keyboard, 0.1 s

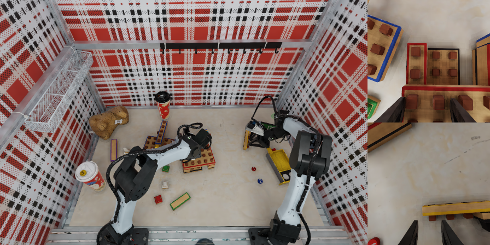R 352 830 556, -59 79 17, 36 7 93, 30. L 15 821 488, -9 87 49, 98 0 18, 56. Camera 899, 0 77 64, 100 1 0

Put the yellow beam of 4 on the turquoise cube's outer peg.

R> f3
